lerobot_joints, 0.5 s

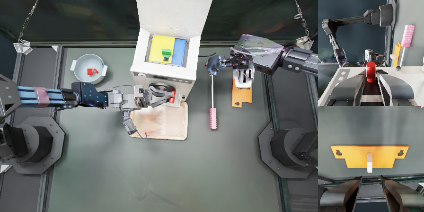R joints -44 4 24 -19 81 -29, 242 -302 81, -5 -42 -91, 99 -10 0, 32. L joints 27 19 41 27 -63 79, 149 -27 155, 4 -100 0, 2 0 -100, 16. Camera -5 0 703, 22 2 -98, 1 -100 -1
{"right_j1.pos": -43.6, "right_j2.pos": 4.0, "right_j3.pos": 23.7, "right_j4.pos": -19.0, "right_j5.pos": 81.2, "right_j6.pos": -29.1, "right_grip.pos": 59, "left_j1.pos": 26.7, "left_j2.pos": 19.0, "left_j3.pos": 41.2, "left_j4.pos": 27.2, "left_j5.pos": -63.1, "left_j6.pos": 79.2, "left_grip.pos": 29}

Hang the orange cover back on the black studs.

{"right_j1.pos": -43.6, "right_j2.pos": 4.0, "right_j3.pos": 23.7, "right_j4.pos": -19.0, "right_j5.pos": 81.2, "right_j6.pos": -29.1, "right_grip.pos": 61, "left_j1.pos": 26.7, "left_j2.pos": 17.8, "left_j3.pos": 43.1, "left_j4.pos": 26.2, "left_j5.pos": -67.8, "left_j6.pos": 80.0, "left_grip.pos": 0}
